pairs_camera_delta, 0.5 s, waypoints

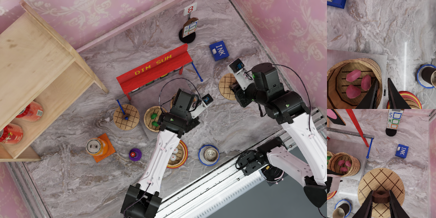R 248 -82 955, -35 -29 89, 78 -61 11, 30. L 107 20 1050, 40 -8 91, 56 81 -17, 21. Camera 1144, 0 -18 -98

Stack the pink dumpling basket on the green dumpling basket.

R: position x=+0 y=+0 z=+0 rotation rx=+0.1 ry=+0.1 rz=+0.0 grip=-14 | L: position x=+1 y=-4 z=+7 rotation rx=+1.0 ry=-1.3 rz=-0.9 grip=-21
